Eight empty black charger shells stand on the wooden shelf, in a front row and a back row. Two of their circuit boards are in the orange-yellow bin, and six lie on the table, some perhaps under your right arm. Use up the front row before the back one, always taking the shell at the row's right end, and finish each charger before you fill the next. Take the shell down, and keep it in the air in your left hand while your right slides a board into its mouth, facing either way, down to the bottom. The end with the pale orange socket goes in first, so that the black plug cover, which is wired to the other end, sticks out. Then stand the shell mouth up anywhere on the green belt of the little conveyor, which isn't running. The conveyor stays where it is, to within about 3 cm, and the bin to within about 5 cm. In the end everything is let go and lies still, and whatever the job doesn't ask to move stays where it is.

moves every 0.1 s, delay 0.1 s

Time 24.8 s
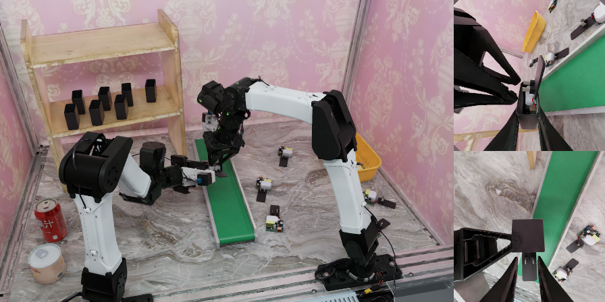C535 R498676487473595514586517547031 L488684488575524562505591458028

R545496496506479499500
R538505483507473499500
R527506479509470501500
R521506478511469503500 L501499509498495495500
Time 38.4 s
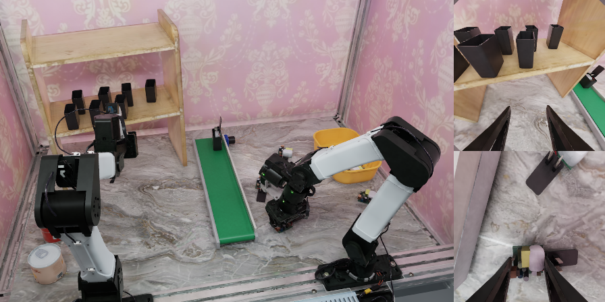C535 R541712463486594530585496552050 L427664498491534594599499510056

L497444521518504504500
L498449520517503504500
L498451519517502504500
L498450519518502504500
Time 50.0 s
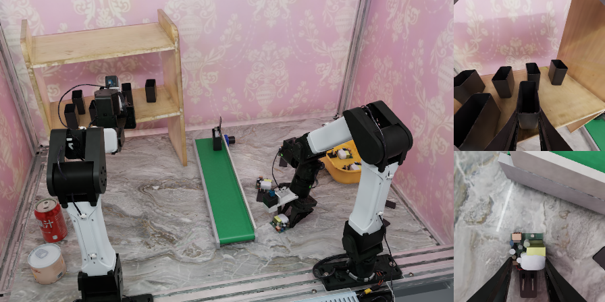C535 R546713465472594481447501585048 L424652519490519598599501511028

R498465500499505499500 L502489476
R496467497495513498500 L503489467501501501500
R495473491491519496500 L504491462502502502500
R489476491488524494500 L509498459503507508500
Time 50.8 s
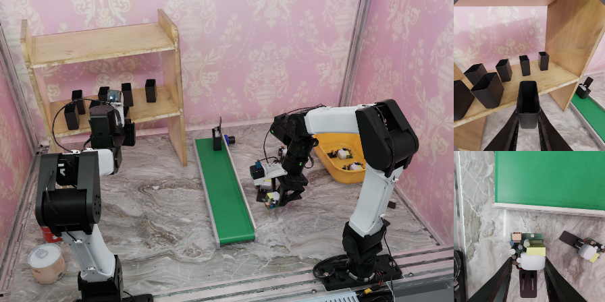C535 R538695469472595486478508597048 L431654501500516599599513498028

R479486497487532493500 L535505488512520521500
R478486499488532493500 L538500490514521521500
R478485499488532493500 L539501492514521521500
R478485500488531493500 L539505492513520521500
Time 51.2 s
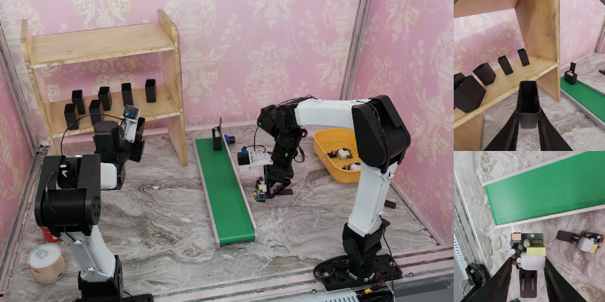C535 R531689470474596486506516598048 L441660498516511598593531481028

R478485500488531493500 L538508492513520522500
R478485500489531493500 L538509491513520522500
R478485500489531493500 L537509490513520521500
R477485500489531493500 L537509489513520521500
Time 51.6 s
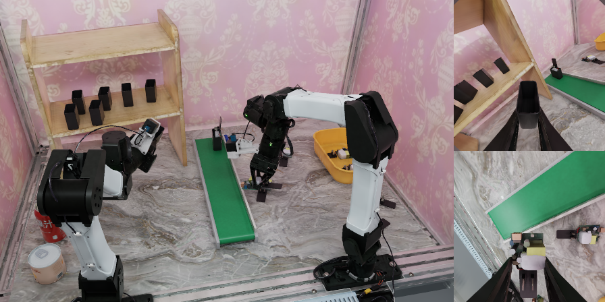C535 R523683471475596486534522591048 L452666496533509594580550467028

R477486500489531493500 L537510489513520521500
R478488500489530493500 L537511489512520521500
R479490501489530493500 L537513489512520521500
R480494501491523494500 L537515488511520520500
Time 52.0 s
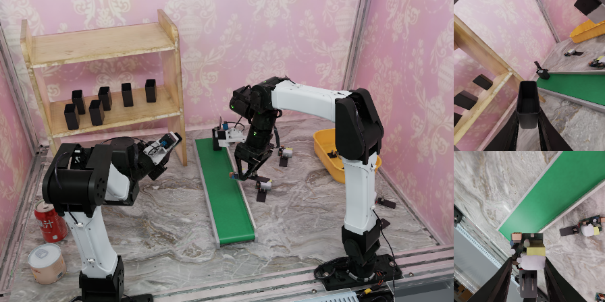C535 R515678473477596485559526577048 L463671494549509587561567458028

R482497502493517495500 L537516488511520520500
R485501501495510497500 L535516489511519520500
R486503501496506498500 L533514490511519519500
R488504501497504499500 L529510492511517517500
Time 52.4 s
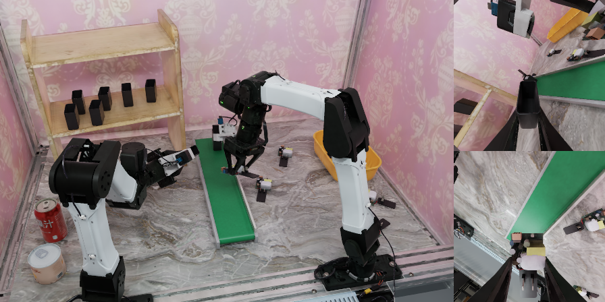C535 R510676474478596484569527567048 L474678491562515577539580454028

R488504501498502499500 L527507494510515515500
R488505501 L523507494507513513500
R488505502 L520508495505512512500
R488506502 L515508496504510510500
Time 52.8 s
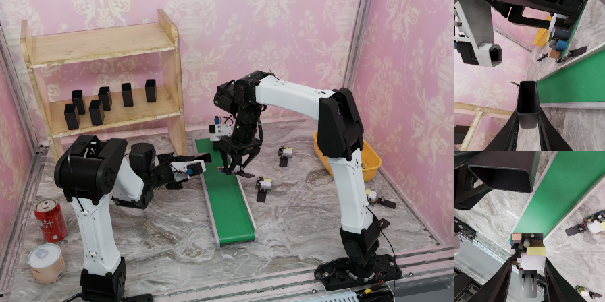C535 R507677475478596484570527566048 L482680490570518570521588457028

R489507503 L513509496503509508500
R491506501 L511509495502507507500
R493504500 L511507496501507506500
R495503500 L510504497502506505500
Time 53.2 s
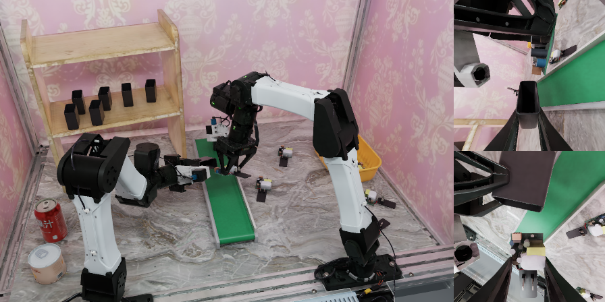C535 R506678475479596484570527566048 L485683489572521566512590458028

R495503500 L510504498502506505500
R495503500 L510505497501505504500
R495503500 L510506496500504503500
R496503500 L507503497499503501500
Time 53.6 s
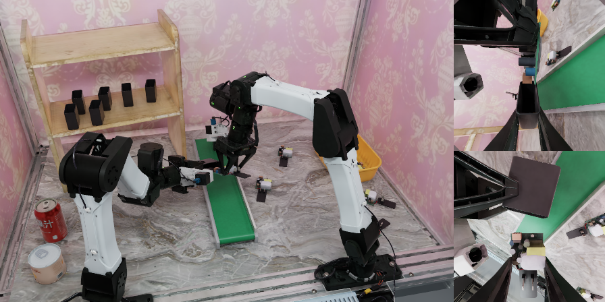C535 R505678476479596483570527566048 L488684488574523563507591459028

R497502499 L504502499
R498501499
R498500500
hold
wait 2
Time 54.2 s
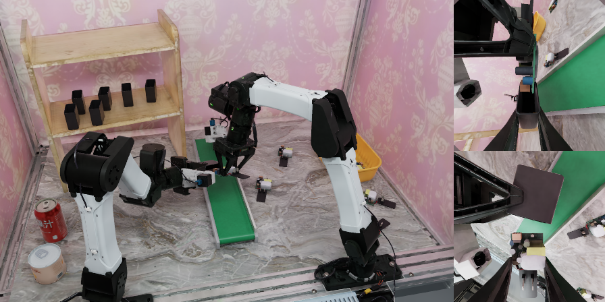C535 R505678475479596483570527566048 L488685488574523563506591459028

hold
hold
hold
hold
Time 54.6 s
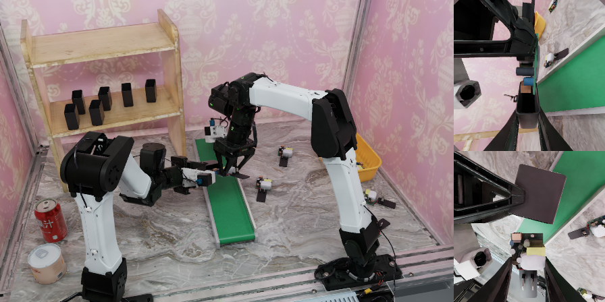C535 R505678475479596483570527566048 L489685488575524562506591458028

hold
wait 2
R498501502
R496502504500501499500
R494502505499501498500
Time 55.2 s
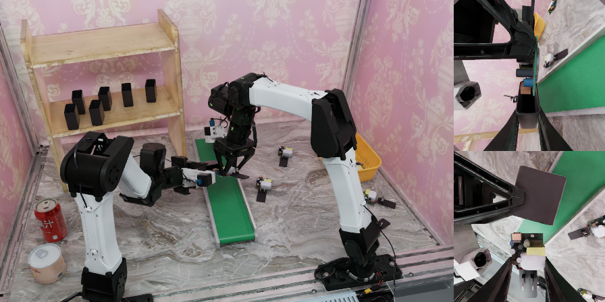C535 R504679476479596483570527565048 L489685488575524562506591458028

R494502506
R497501503
R500502502499501497500
R500502502
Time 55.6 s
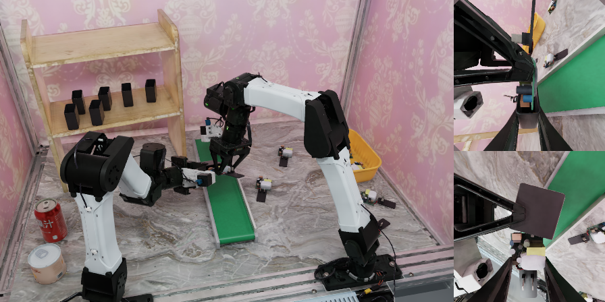C535 R501680478479596483571527565048 L489685488575524562506591458028

R500502503
R503502503
R507501503
R509501504
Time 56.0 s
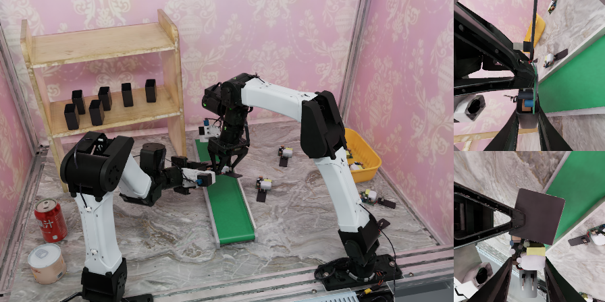C535 R500681479480596482571527565048 L489685488575524562506591458028

R509501504
R507502506
R504504507
R503504506
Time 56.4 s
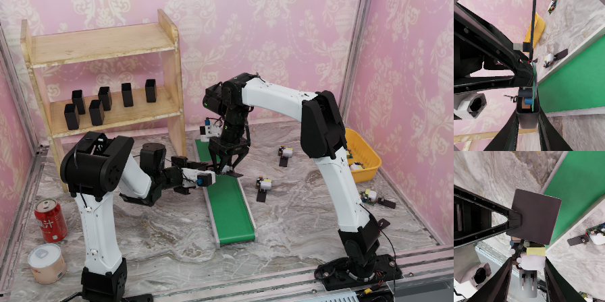C535 R501681480480596482572527564048 L489685488575524562506591458028

R501504506501500498500
R500504505502502498500
R500502505502502498500
R499503506503506497500
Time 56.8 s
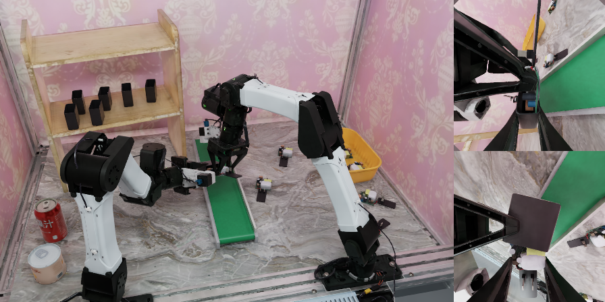C535 R500682481480596482572527563048 L489685488575524562506591458028

R498504507504509495500
R498504506504509495500
R496504506505511495500
R495503505506514495500
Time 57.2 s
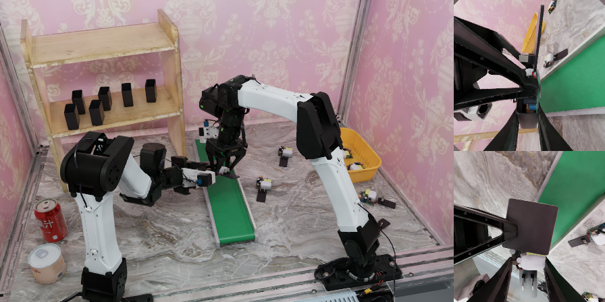C535 R499683481482597485578524558048 L489685488575524562506591458028

R496502505506512496500
R495502506505511496500
R495502507503510496500
R494502508503509496500
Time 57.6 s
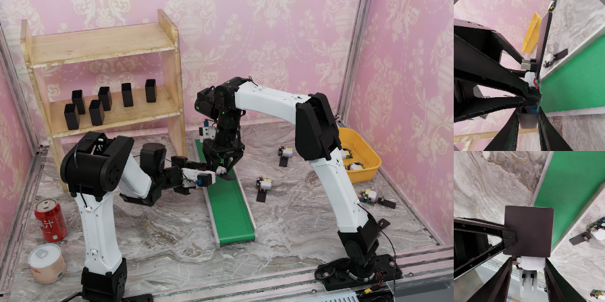C535 R497684482483598490584519551048 L489685488575524562506591458028

R497501505502506497500
R500500502501504497500
R502499500501502498500
hold
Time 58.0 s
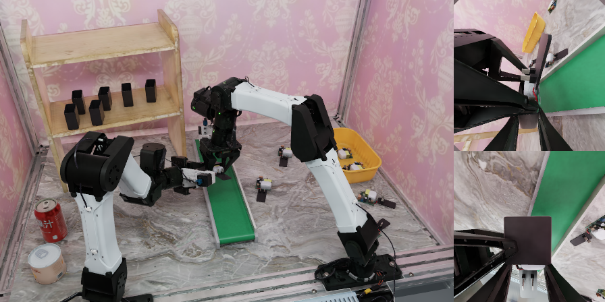C535 R495684483484598492587518546048 L489685488575524562506591458028

hold
hold
R501500500501500499514
R501499500501500499507
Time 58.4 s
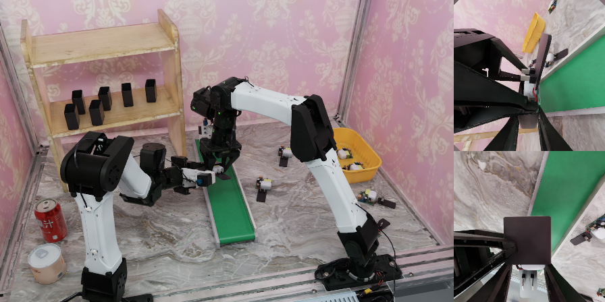C535 R495684483485598492587517546052 L489685488575524562506591458028

hold
hold
R500499502
R500499502
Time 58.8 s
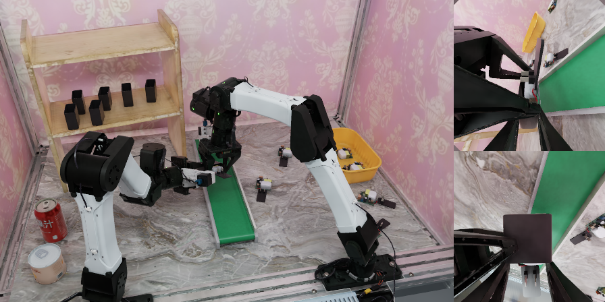C535 R495684483486599492587517546056 L488685488575524562506591458028

R500499502
R502498500502500501500
R503497498502501501500
R505495496503501502500
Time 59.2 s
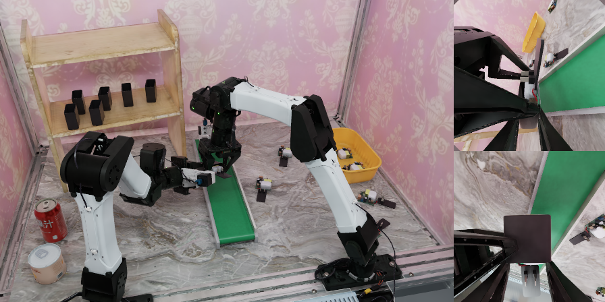C535 R496685483486599492587516546055 L488685488575524562506591458028

R505491494504501503500
R504486494505501504500
R503484494505501505500
R503486495505501504500
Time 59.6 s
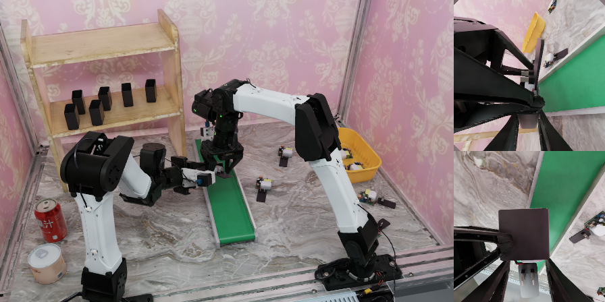C535 R497683481484599496587516546055 L488685488575524562506591458028

R504489495504501504500
R503492496503501503500
R502493497503500502500
R501494499
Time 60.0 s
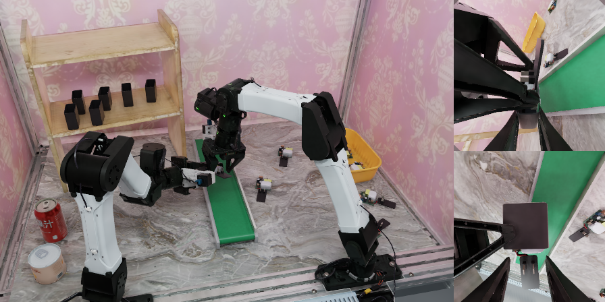C535 R498682481483598498588517545055 L488685488575524562506591458028

R502494498
R502494498
R502494498
R502495498
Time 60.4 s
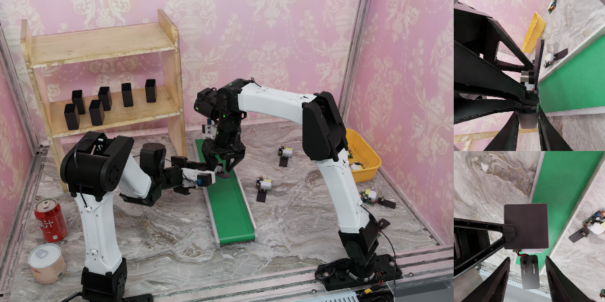C535 R498682480482598499587516546055 L488685488575524562506591458028

R501496498
hold
hold
hold
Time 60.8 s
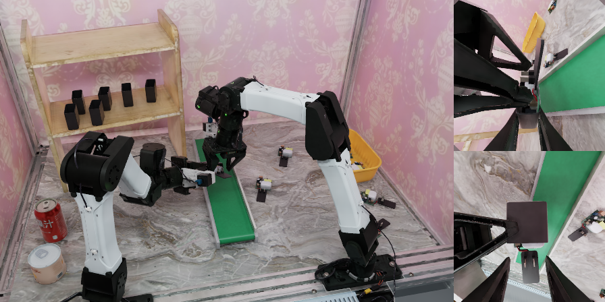C535 R498681480481598500587517546055 L488685488575524562506591458028

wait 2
R500501500499500500494
R500501500499500500494
R500501500499500500488
R500501500499500500488
R500501500499500500488
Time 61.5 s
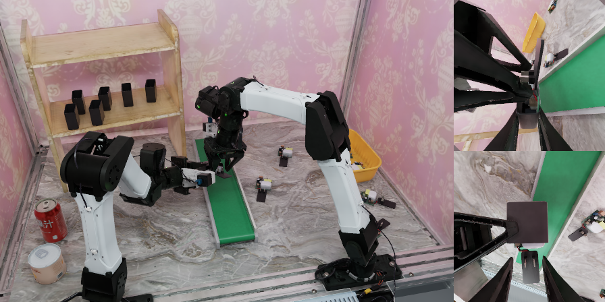C535 R498681480481598500587517546040 L488685488575524562506591458028

R500501500499500500491
R500501500500500500494
hold
hold
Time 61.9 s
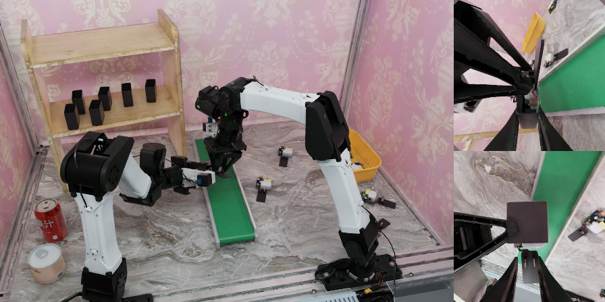C535 R498681480481598500587517546031 L488685488575524562506591458028

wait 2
R497504505504501502500
R495507510508502505500
R492507514512503507500
R488500518517503509500
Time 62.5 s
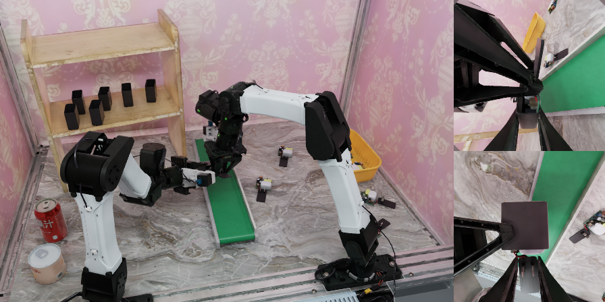C535 R498686481480598503588516545031 L488685488575524562506591458028

R487492517515503509500
R488489513511502507500
R494475512508501505500
R502463510506501503500
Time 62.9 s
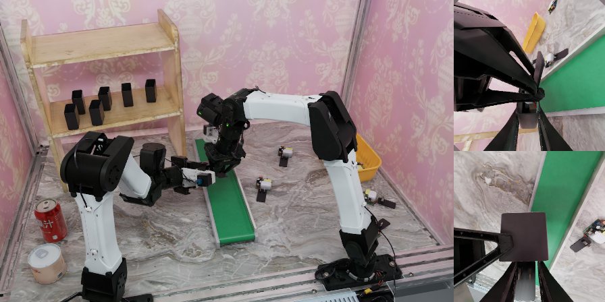C535 R496685483476596511587517546031 L488685488575524562506591458028

R505454509505501503500
R518458511504503502500
R533470513503506499500
R543489515503512496500 L499500506498495495500
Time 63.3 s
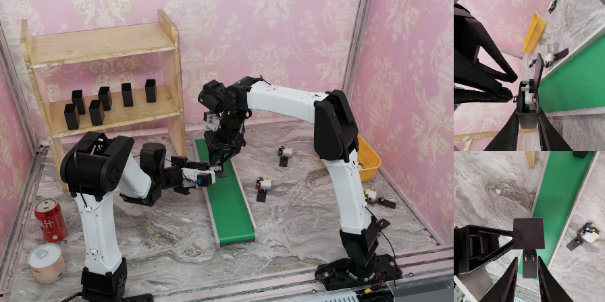C535 R500674487474595515589518542031 L489685488575523562506591458028

R544503515504517494500 L499501512496489489500
R541517514505521492500 L499502518494483484500
R536523517506524493500 L496506521491480482500
R533523521508526495500 L494504524491478480500
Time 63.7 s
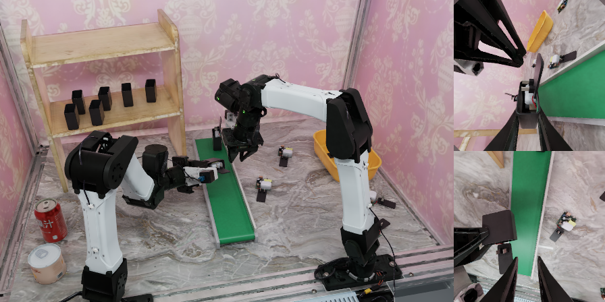C535 R512680488485597518596510528031 L490686491572519567519587455028

R532521523509528496500 L491500526492476479500
R531517524510527496500 L491499526492475478500
R529515524511527496500 L491498527493475478500
R526513522510524496500 L490495528494475478500
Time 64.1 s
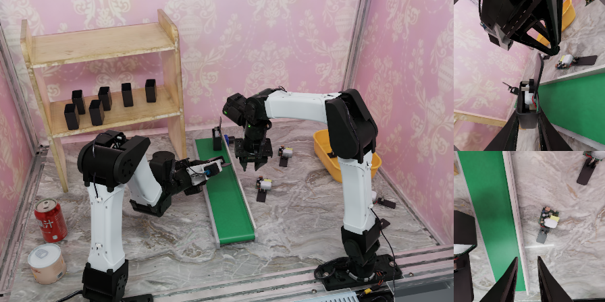C535 R523690493498597525600501501031 L490688496559513579545576454028

R524511519509522497500 L490494530494474478500
R520509517508517497500 L489493530494474477500
R518510515507514498500 L489495529494474477500
R514509513506509498500 L488498528493474478500
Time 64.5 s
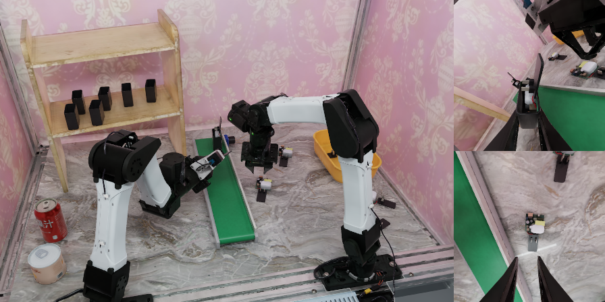C535 R528695496505596529599499485031 L491686503544508589568562461028

R512509511505506498500 L487501526493474478500
R509507510504504499500 L487502526492474478500
R507507510504503499500 L486506525491475479500
R506507509504502499500 L486509524490475479500
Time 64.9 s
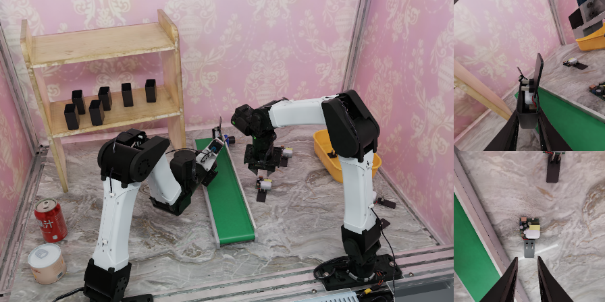C535 R530697497506595530598500482031 L490684509529506595584547472028

R505507508503501498500 L486511523490475479500
R505508507503501498500 L487514522489475480500
R505509508503501498500 L487515522489475480500
R505508506502501498500 L487516521489475481500
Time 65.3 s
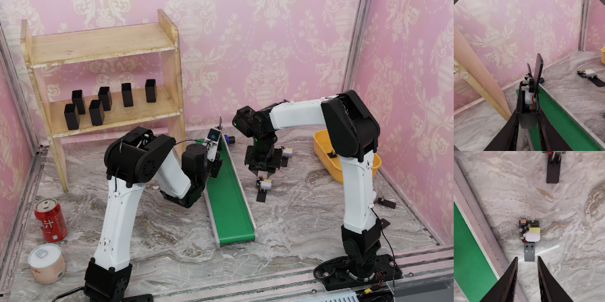C535 R530699498505595531598501481031 L490683516512509599596526486028

R505506506502501497500 L487517520488475481500
R504504506502501497500 L487518520488475482500
R504504505501501497500 L487519520488476483500
R505504504501501497500 L487522522491482489500
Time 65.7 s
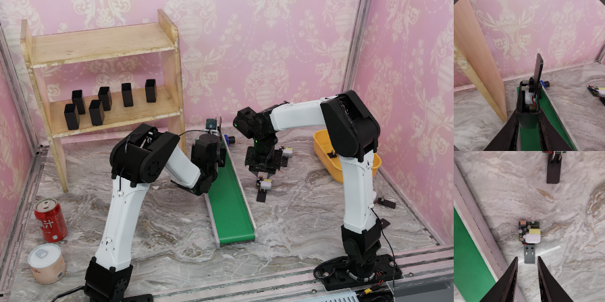C535 R530700498505595532598502481031 L489683523495515599600505504028

R505504504501500497500 L487525523492487495500
R504503504501500497500 L487529520494491500500
R503503503 L488528518495493502500
R502502501 L486524515497494502500
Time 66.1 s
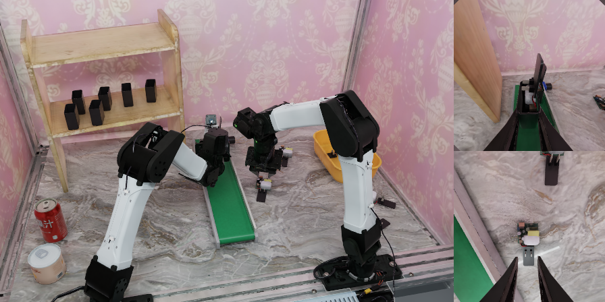C535 R531700499507594532598500480031 L489688528490521597600500510028

L487520513498495501500
L489517510499495501500
L491515508500496501500
L493514507500496500500
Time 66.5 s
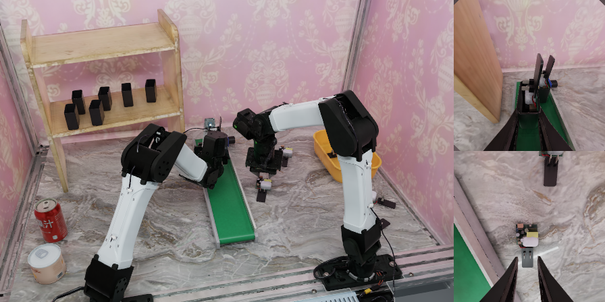C535 R531701500508594533598499481031 L488692530489523597599501511028

L492513507501497500500
L493512506501497500500
L492511506501497500500
L492509506501496500500
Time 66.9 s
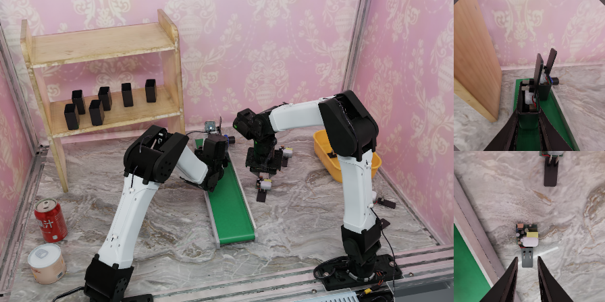C535 R531701500508594533598499481031 L488695531489523597599501511028

L492508505501496500500
L492506505501496500500
L492505505501496500500
L492505505501496500500
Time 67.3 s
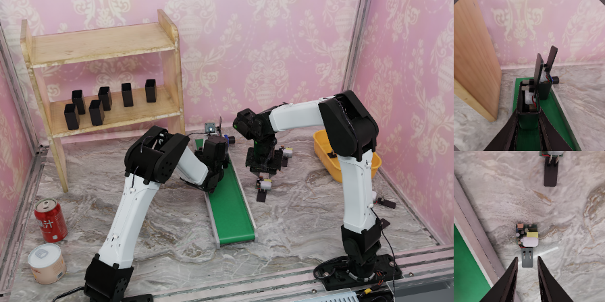C535 R531701500508594533598499481031 L488696531489523597599501511028

L492505505501496500500
L492504504500497501500
L493502502500497501500
L495501501
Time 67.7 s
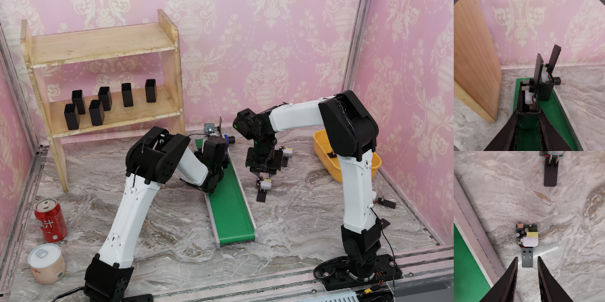C535 R531701500508594533598499481031 L486697532486522597599501514028

L498501500
hold
hold
hold
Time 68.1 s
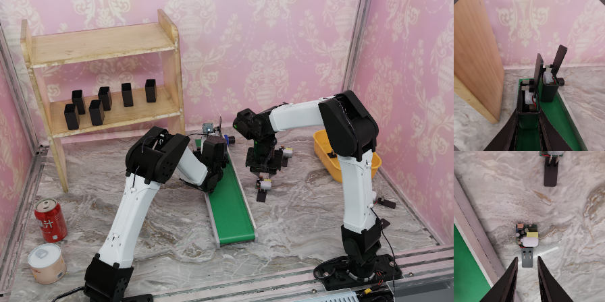C535 R531701500508594533598499481031 L486697532485522596599501515028

hold
R500500500500500500533 L501501500500501500519
R500500500500500500533 L501501500500501500519
R500500500500500500518 L501501500500501500512
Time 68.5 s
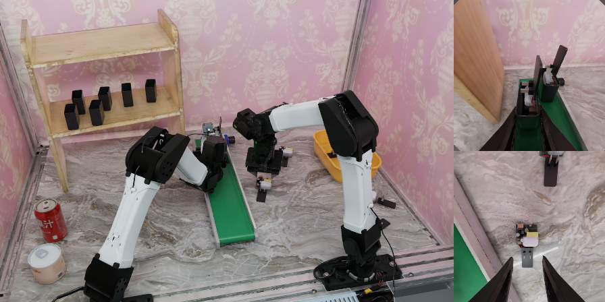C535 R531701500508594533598499481063 L486696532485521597599501515045

L501502499
L501502499
L501502499
R500508501 L501502499
R499515503 L501502499
R499520504 L501495487
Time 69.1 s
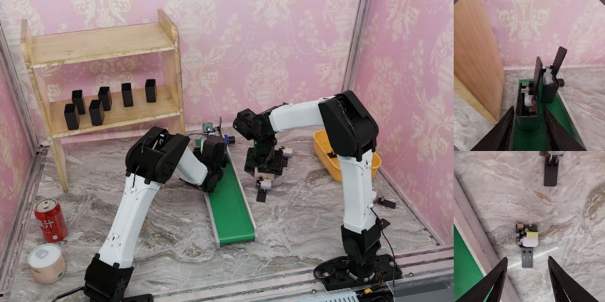C535 R532702499508594533598499481064 L486696532485521597599501515045

R498521505 L502487475
R498521504 L494479468
R498519504 L488461468
R498516504 L477452475505499498500
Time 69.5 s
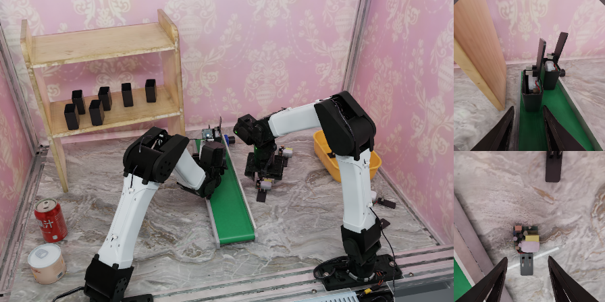C535 R532707500508594533598499480064 L484697524486525596599504513045

R498515504 L469457480504498498500
R499515503 L465465483503499499500
R499515503 L461471485
R499515502 L462471484
